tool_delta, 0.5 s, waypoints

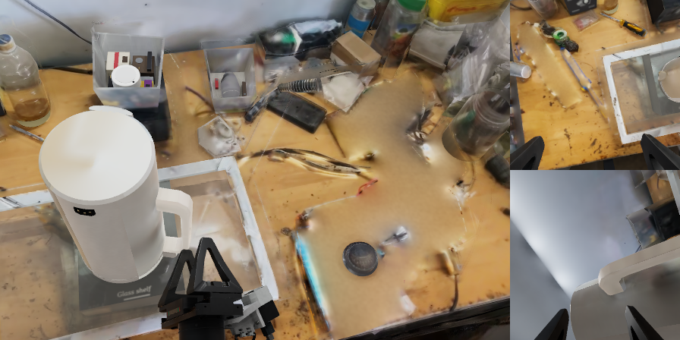R -12 649 256, -11 -11 99, -48 88 4, 55. L -399 583 242, -6 87 49, 100 3 6, 92. Camera 893, 8 85 51, 100 -10 0

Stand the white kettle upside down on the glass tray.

R501498499501500501499 L500500500
